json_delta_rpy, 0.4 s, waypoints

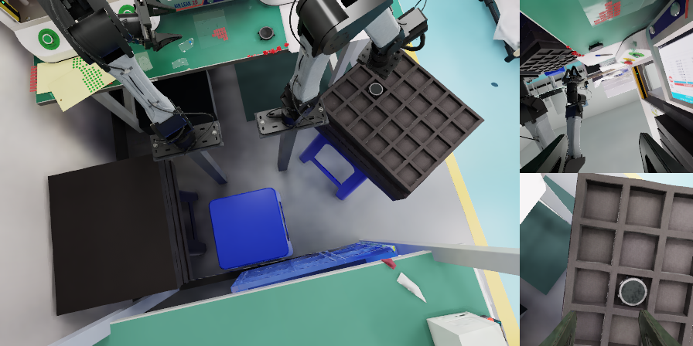R 111 -456 -6, 22 -31 -93, -79 -61 1, 57. L 271 105 151, 12 -94 -32, 94 1 33, 66. Camera -314 -27 799, 21 -1 -98, -21 -98 -4

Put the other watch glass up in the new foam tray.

{"right": {"position": {"x": 79.4, "y": 118.4, "z": 71.1}, "rotation": {"roll": 1.8, "pitch": 2.3, "yaw": 26.4}}, "left": {"position": {"x": -0.1, "y": -0.1, "z": -0.2}, "rotation": {"roll": 0.1, "pitch": 0.0, "yaw": -0.1}, "grip": 0.72}}
